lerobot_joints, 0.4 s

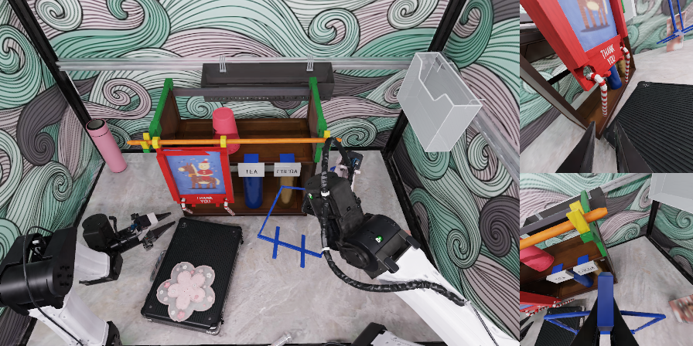R joints 41 62 71 -46 38 41, 284 -198 350, 89 -7 -45, -21 -94 -27, 12. L joints 11 100 23 62 65 38, 340 214 135, 57 -81 -11, -77 -49 -41, 26. Camera -127 -54 880, 65 0 -76, -1 -100 -1
{"right_j1.pos": 40.6, "right_j2.pos": 61.6, "right_j3.pos": 70.9, "right_j4.pos": -45.6, "right_j5.pos": 38.1, "right_j6.pos": 41.3, "right_grip.pos": 12, "left_j1.pos": 10.5, "left_j2.pos": 99.7, "left_j3.pos": 22.5, "left_j4.pos": 61.7, "left_j5.pos": 64.9, "left_j6.pos": 37.9, "left_grip.pos": 27}

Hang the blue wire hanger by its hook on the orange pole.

{"right_j1.pos": 58.2, "right_j2.pos": 72.2, "right_j3.pos": 78.5, "right_j4.pos": -32.8, "right_j5.pos": 54.9, "right_j6.pos": 24.4, "right_grip.pos": 0, "left_j1.pos": 10.5, "left_j2.pos": 99.7, "left_j3.pos": 22.5, "left_j4.pos": 61.7, "left_j5.pos": 64.9, "left_j6.pos": 37.9, "left_grip.pos": 27}
